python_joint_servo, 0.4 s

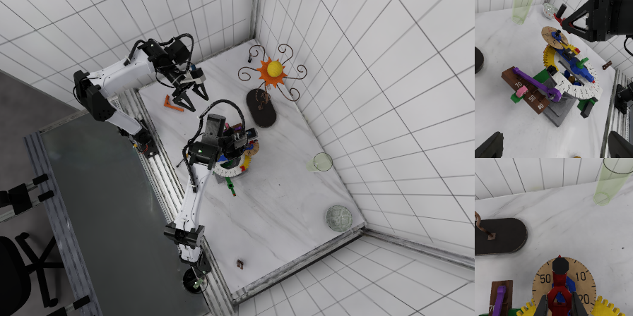R joints 49 121 126 -63 38 49, 410 5 236, 73 -10 -68, -17 -99 -3, 20. L joints 16 89 77 -72 65 51, 318 232 245, 28 -86 -42, -74 -48 47, 90. Camera 297 -149 976, 8 16 -98, 89 -45 0
right.servo_j([0.856, 2.109, 2.195, -1.099, 0.665, 0.849])
right.gripper.move(0.020)
left.servo_j([0.272, 1.554, 1.351, -1.249, 1.140, 0.889])
left.gripper.move(0.090)

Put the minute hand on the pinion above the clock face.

right.servo_j([0.842, 2.087, 2.144, -1.068, 0.651, 0.840])
right.gripper.move(0.000)
